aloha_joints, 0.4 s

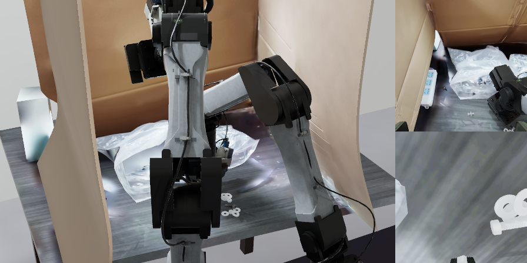R joints 15 119 82 -53 0 74, 366 -54 20, 0 0 -100, -86 -51 0, 9. L joints -23 65 99 -68 -18 -12, 269 90 424, 84 -2 -54, -3 -100 0, 92. Camera -669 438 844, 79 -37 -49, -42 -91 0
[-0.408, 1.133, 1.720, -1.190, -0.322, -0.213, 1.00, 0.253, 2.079, 1.426, -0.924, -0.001, 1.291, 0.10]

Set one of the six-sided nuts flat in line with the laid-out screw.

[-0.408, 1.133, 1.720, -1.190, -0.322, -0.213, 1.00, 0.261, 2.084, 1.425, -0.924, -0.001, 1.300, 0.03]
